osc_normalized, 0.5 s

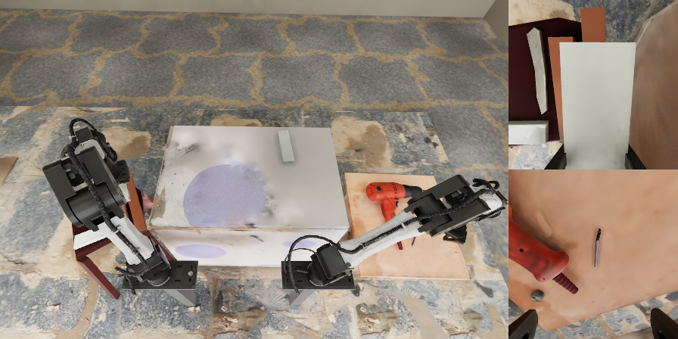R 160 -658 103, 3 7 -100, -53 -85 -7, 93. L 289 412 187, 18 9 -98, 39 -92 -1, 40. Camera -186 -30 1007, 55 -1 -84, 0 -100 2

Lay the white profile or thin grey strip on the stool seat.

[0.000, 0.000, 0.000, 0.000, 0.000, 0.000, -0.99, -0.136, 0.391, -0.180, -0.010, 0.006, 0.039, 1.00]
